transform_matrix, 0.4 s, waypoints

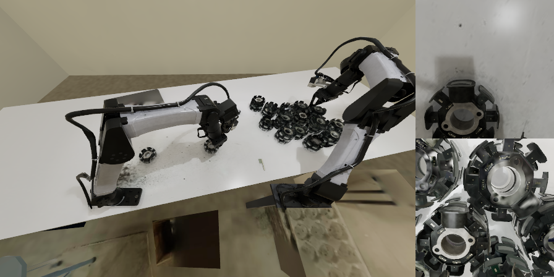R 443 -578 138, 15 6 -99, 35 -94 0, 43. L 236 -40 87, 12 -20 -97, -85 -52 0, 46. Camera -61 1 573, 54 1 -84, 0 -100 -1
right matrix: 0.924 0.353 0.147 0.443 0.348 -0.936 0.059 -0.578 0.159 -0.003 -0.987 0.138; gripper: 0.043
left matrix: 0.505 -0.855 0.121 0.236 -0.831 -0.519 -0.202 -0.040 0.235 0.002 -0.972 0.087; gripper: 0.046

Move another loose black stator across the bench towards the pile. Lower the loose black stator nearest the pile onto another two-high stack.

right matrix: 0.889 0.437 0.133 0.396 0.432 -0.899 0.068 -0.429 0.149 -0.003 -0.989 0.147; gripper: 0.042
left matrix: 0.699 -0.697 0.161 0.252 -0.678 -0.717 -0.160 0.116 0.227 0.002 -0.974 0.112; gripper: 0.047
